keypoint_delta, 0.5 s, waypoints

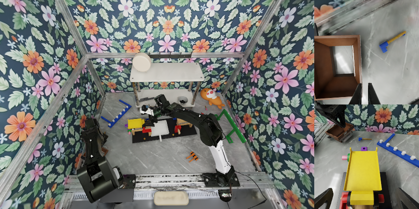R -91 745 471, -86 49 -13, -15 1 99, 92. L -363 804 321, -24 96 16, 44 -4 90, 11. Camera 908, 0 78 63, 100 0 0

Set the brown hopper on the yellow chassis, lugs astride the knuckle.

R500500500501500496499500504 L497505497497501496495499487
